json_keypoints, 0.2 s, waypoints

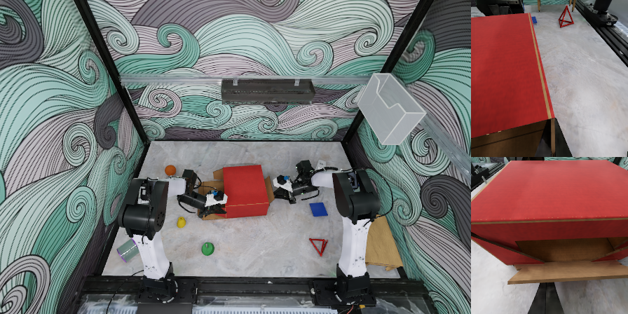R 367 -96 45, -4 88 -47, 100 5 -1, 0. L 279 125 65, -11 -84 -53, -99 12 2, 3. Camera -122 68 884, 65 1 -76, 1 -100 0
{"right": {"points": [372.1, -201.4, 101.6, 356.7, -96.0, 45.4, 376.7, -95.1, 45.2]}, "left": {"points": [291.9, 225.8, 128.8, 267.3, 126.2, 65.5, 289.7, 123.6, 65.0]}}

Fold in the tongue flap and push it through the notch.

{"right": {"points": [365.2, -176.7, 107.3, 346.8, -66.5, 62.5, 366.7, -65.0, 62.4]}, "left": {"points": [292.0, 224.5, 128.8, 269.0, 124.4, 66.0, 288.8, 122.0, 65.8]}}
